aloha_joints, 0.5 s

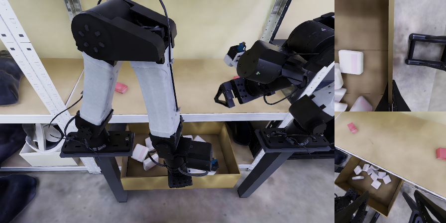R joints 94 61 43 -53 34 63, 80 -91 620, 54 30 -78, 44 -90 -4, 94. L joints -109 112 31 4 -4 -19, -80 48 389, -1 -24 -97, -100 0 1, 5. Camera -319 124 961, 70 -5 -72, -4 -100 2
[-1.910, 1.951, 0.546, 0.063, -0.071, -0.335, 0.05, 1.642, 1.072, 0.745, -0.923, 0.600, 1.093, 0.99]

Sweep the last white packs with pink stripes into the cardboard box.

[-1.910, 1.951, 0.546, 0.063, -0.071, -0.335, 0.00, 1.658, 1.055, 0.764, -1.005, 0.668, 1.113, 1.00]
